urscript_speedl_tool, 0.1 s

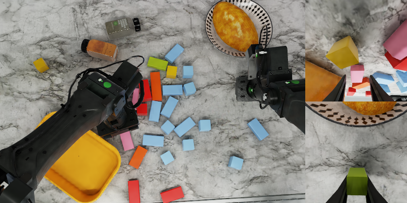R 272 721 233, 0 93 37, 100 -2 4, 29. L -82 713 104, 10 98 -18, 95 -4 32, 45. Camera 749, 0 97 25, 100 0 0

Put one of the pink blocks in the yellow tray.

speedl(in_tool([-0.007, 0.002, 0.010, 0.00, -0.03, 0.00]), a=5) # right
rq_move(255) # right
speedl(in_tool([0.002, -0.013, 0.048, 0.13, -0.10, 0.02]), a=5) # left
rq_move(134) # left
